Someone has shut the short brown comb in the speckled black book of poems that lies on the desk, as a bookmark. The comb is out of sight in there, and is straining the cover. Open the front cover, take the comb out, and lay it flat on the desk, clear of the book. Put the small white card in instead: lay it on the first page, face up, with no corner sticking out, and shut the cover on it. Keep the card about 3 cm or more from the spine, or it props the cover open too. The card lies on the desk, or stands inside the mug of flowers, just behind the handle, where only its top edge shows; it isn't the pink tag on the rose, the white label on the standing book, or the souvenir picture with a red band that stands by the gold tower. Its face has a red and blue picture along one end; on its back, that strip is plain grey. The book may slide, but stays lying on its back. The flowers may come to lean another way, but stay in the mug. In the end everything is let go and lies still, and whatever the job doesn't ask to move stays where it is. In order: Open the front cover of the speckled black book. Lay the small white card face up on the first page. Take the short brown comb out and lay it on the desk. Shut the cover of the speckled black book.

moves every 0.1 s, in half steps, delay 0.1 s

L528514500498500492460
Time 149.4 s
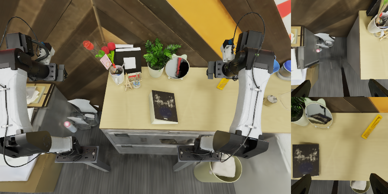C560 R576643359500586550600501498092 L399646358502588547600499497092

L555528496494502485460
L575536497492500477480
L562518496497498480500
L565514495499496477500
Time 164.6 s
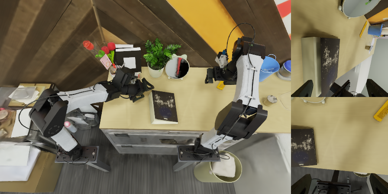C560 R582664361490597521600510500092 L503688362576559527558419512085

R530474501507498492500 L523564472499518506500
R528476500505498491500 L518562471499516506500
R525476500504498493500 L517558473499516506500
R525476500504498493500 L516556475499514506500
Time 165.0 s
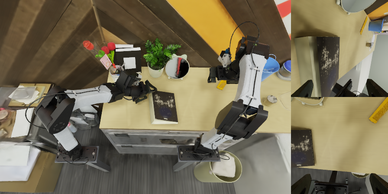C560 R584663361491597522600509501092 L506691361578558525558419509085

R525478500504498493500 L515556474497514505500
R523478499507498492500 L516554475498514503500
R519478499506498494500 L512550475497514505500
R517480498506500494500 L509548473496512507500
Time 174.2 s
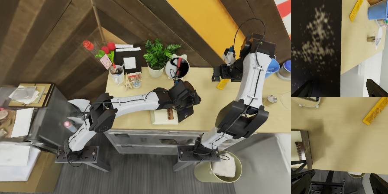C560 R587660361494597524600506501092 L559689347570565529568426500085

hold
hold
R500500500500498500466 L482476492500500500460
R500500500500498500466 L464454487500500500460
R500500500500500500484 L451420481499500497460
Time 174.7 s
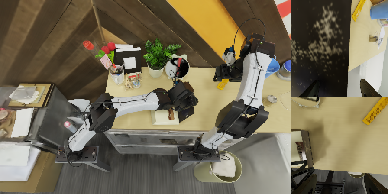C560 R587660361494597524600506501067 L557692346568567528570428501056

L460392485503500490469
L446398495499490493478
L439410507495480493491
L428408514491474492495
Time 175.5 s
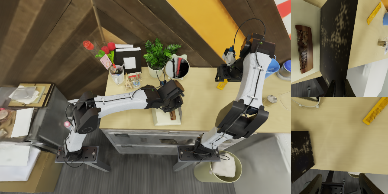C560 R587660361494597524600506501059 L539686343558576528575436518015

R473510494496498502500 L402402555498458492500
R462514490495500504500 L403406551498460495500
R454520488493500505500 L401410550498460495500
R452524484493500505500 L402412548498460495500
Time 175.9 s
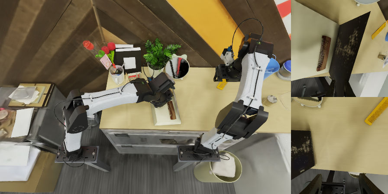C560 R585660361493597524600506502059 L525681349549581532573442536015

R453526485493502505500 L402416548500460496500
R453526485493502505500 L402418548500460496500
R454526488493502505500 L400422547500460496500
R454526488493502505500 L401424545500460496500
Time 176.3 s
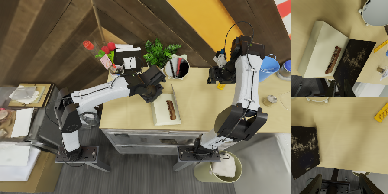C560 R577662359491597520600509503059 L512678354539586534568448552015

R455526486493504505500 L398426546502462497500
R455524486493504505500 L398430546502462497500
R455524486493504505500 L398432546502462497500
R454526488493504505500 L399434544503462499500
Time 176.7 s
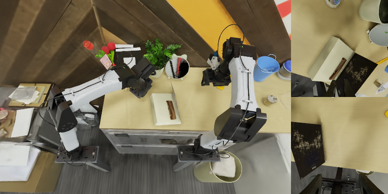C560 R570665358489598517599511504059 L496677360528590533558457569015

R455526486492502507500 L399436544503464499500
R453526485492502507500 L401434545504464498500
R455526486493502505500 L404428549506464497500
R453528485493504505500 L404426547507464495500
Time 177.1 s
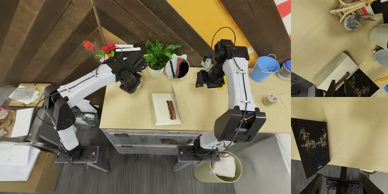C560 R564667356487598514599513504059 L483679364516594529549467581015

R453528485493504505500 L409424547509466496500
R453528485492504507500 L408428545508466498500
R455528486492504507500 L408430545508466498500
R456530484492504507500 L408436545507466499500
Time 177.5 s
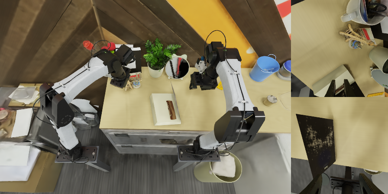C560 R557670355484598512599515504059 L469677370509596526535473590015

R453532485492502507500 L414452555503464502500
R450534483490502506500 L421468563502464504500
R456530484491502504500 L437482559502470504500
R460532485491504504500 L458496561502476504500
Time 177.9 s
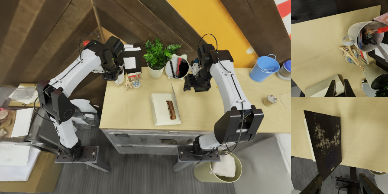C560 R550673354482598509598518504059 L457676377502598522519478596015

R462532486491504504500 L477500570507480504500
R463534484491502504500 L486504574507482504500
R469530485491502504500 L483498559507484504500
R474528485491502504500 L483494550510486503500
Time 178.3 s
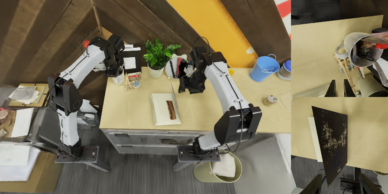C560 R545675353480598507598520504059 L456685388498599517511484598015

R476528486492502502500 L483488543511488504500
R476528486492502502500 L484486541512490502500
R479528488492502502500 L481486538511492504500
R484526488493502501500 L482482536512492502500
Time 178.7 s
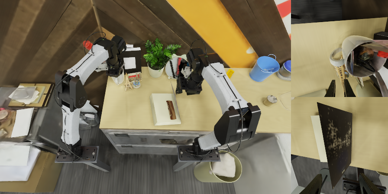C560 R542677353478597506598522503059 L456689390496599514508486599015

R484526488493502501500 L484476537515492502500
R486524488491500500500 L485472535515492502500
R486524488491500500500 L483472534515492502500
R488526489491500500500 L483472534515494502500
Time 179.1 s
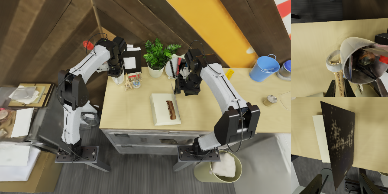C560 R540677353477597506597522503059 L456692392496599514507486599015

R487526490491500500500 L481474533514494503500
R490526490491500500500 L481470530512494502500
R492526491491500500500 L482466529514494503500
R493526492491500500500 L481460526515494502500
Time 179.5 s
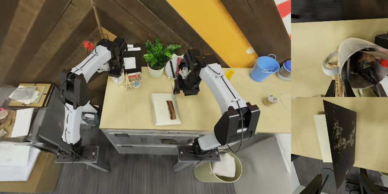C560 R539677352477597506597523503059 L457694394495599514506487599015

R493526492492500498500 L482458524515494502500
R493526492492500498500 L483458522515496502500
R496522491494500499500 L483458522515496502500
R498514495 L485462519513496501500
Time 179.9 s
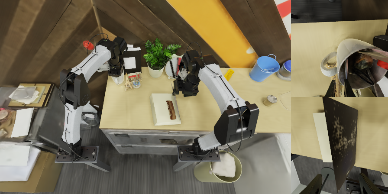C560 R538680352477597503597523502059 L456693395494599516505485599015

R499506497 L489468512509498500500
L494474506507498499500
L499478502
L499484497
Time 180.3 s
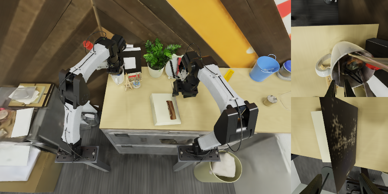C560 R538680351477597503597523502059 L454691397493598519504482598015

L500484496
L501486498
L501492498
hold
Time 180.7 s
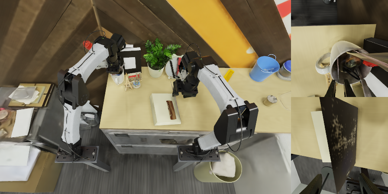C560 R538681351477597503597523502059 L454689397494598521504480598015

hold
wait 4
R473490499498498499500 L501502498498502499500
R448482498498496499500 L502502497498504499500
R430472502498496499500 L503510499
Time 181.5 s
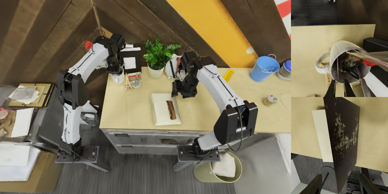C560 R534681350478597500597522505059 L454689397494598521504480598015

R427460507502498501500 L502518501
R438472509 L501524498
R448486507502502501500 L499530497
R467510506 L498526492495504502500
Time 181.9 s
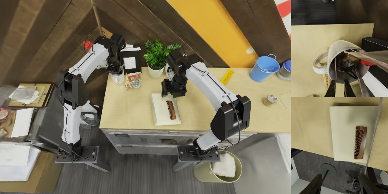C560 R524679349477597498597523508059 L455690398495597522504478598015

R478524511504504500500 L498522492495504502500
R489536507504506500500 L498518492495504502500
R500548496 L497516494495504502500
R527534497 L498516495495504502500
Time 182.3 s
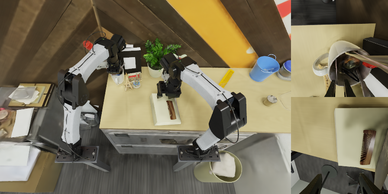C560 R519684351476597499597524508059 L455691398495598522504479598015

R551520499 L498516495496504500500
R569506504 L498516495
R577492509506498501500 L498512495
R579488506509494500500 L499504497
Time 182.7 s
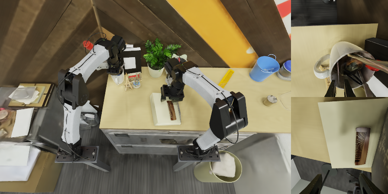C560 R528690350478597497597522503059 L454692397494598520505480598015

R580492501509492500500
R580498497506492501500
R578500496504492500500
R566504496504492500500 L500502500
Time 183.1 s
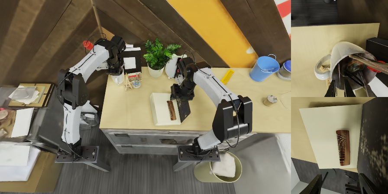C560 R540692351478597499597522503059 L454693397495598519506481598015

R557504497506490501500 L501504503
R537498496506492501500 L499506502
R519492495506492501500 L499506502
R495494493505496498500 L500508500
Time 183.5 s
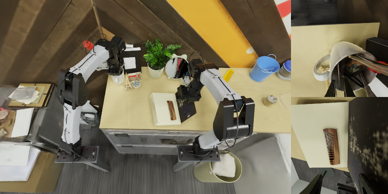C560 R545693351476597498597525505058 L454694398495598520505481598015

R482498492 L500506500
R477498492 L500506500
R475496495 L500506500
R480494498504504498500 L500506500
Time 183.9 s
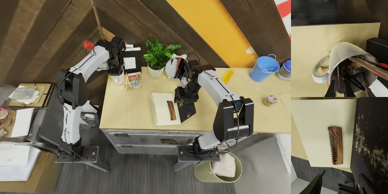C560 R542694350476597497597524508058 L454695398495598520505480598015

R485494498504504498500 L500506500
R488492498505504496500 L500506500
R489494499505504496500 L500506500
R489494499505504496500 L500508500
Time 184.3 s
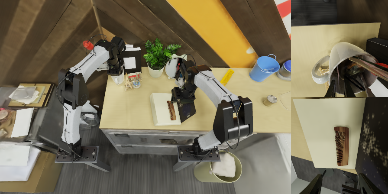C560 R538694349476597497597524508058 L454695398495598520505480598015

R497494501504504498500 L500508500
R502492501504504498500 L500508500
R505492503504504498500 L499510502
R505492503504504498500 L499512502
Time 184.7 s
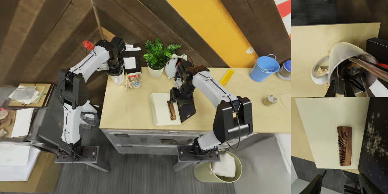C560 R536695349476597497597524507058 L454695398495598520505480598015

R505492503505502498500 L499512502
R505492503505502498500 L499512502
R505492503 L499510502
R505492503 L499510502
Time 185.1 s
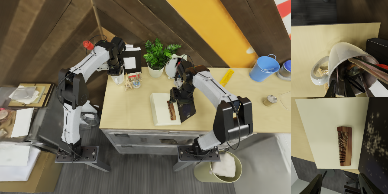C560 R536694349476597498597524507058 L454695398495598521505480598015

R503496502 L499510502
L500510500
L500510500
L500510500
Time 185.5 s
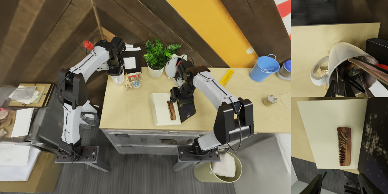C560 R537694349477597499597523507058 L454695398495598521505480598015

L500510500
L500510500
L500510500
L500508500
L500506500
L500504500
hold
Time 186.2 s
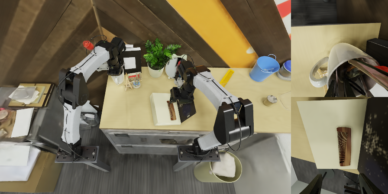C560 R537694349477597499597523507058 L454696399495598520505480598015

hold
hold
hold
hold
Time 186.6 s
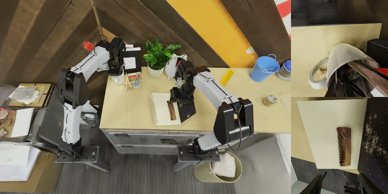C560 R537694349477597499597523507058 L454697399495598520505480598015

hold
R498516499501498498500 L503498499502500501486
R498534499 L501498498502500501486
R498546495500496500500 L500498496
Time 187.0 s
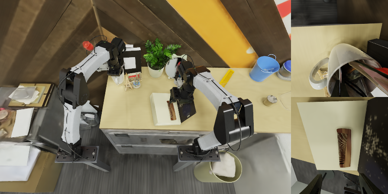C560 R537695350476597501597524507058 L454697398495598519505481598002

R496550491 L499498497
R496552491500494500500 L498484496
R493554492500492500500 L497472494
R494554490498492499500 L497444494
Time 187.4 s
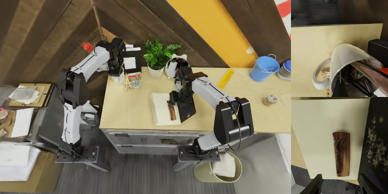C560 R536703350476597503597524508058 L454697398495598519505481598001

R493554489497492498500 L498418495
R493554489495492497500 L504402500513500498500
R493554489492494498500 L504404500518500496500
R492550491492496498500 L504406489527500497500
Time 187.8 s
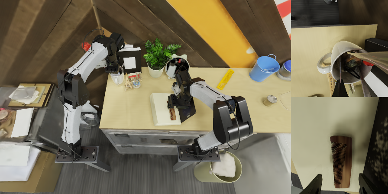C560 R535710349475597505596524510058 L453688396494598518505482598001

R489550491492496498500 L503394479538500498500
R492536491492496498500 L499392461536510506500
R497526489492498498500 L496402450529520514500
R499516493493498496500 L495432444519528522500
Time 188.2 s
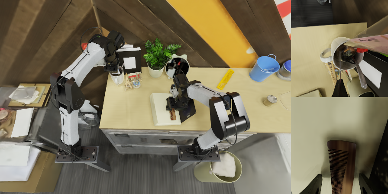C560 R534715349475597504596524512058 L454678393495596528509472596001

R499514493495498497500 L493454443514534528500
R499514493495498497500 L490460448512538532500
R499512493494500499500 L487454454514540533500
R499512493494500499500 L482450458514542533500
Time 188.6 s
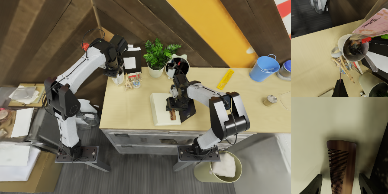C560 R534715349475597504596524512058 L455675384488594532530473591001

R499512493494500499500 L478450458514542533500
R499512493495500497500 L477452459512542532500
R499512493495500497500 L478454458511542534500
R501512494494500499500 L479456460512540532500
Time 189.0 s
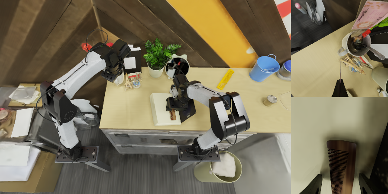C560 R534715349476597504596524512058 L455673378482591537553477582001

R501512494494500499500 L478458465511536529500
R501512494494500499500 L479460472511530525500
R501512494494500499500 L481464480511520518500
R501512494494500499500 L483466481510516515500
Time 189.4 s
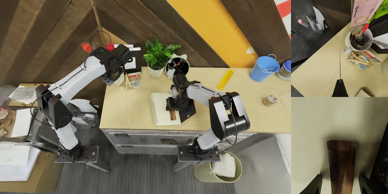C560 R534715349476597504596523512058 L454671373477588541570485570001

R501512494494500499500 L481466480510516515500
R501512494494500499500 L483464477510518515500
R501512494494500499500 L482462476512520516500
R501512494494500499500 L484464479511516513500
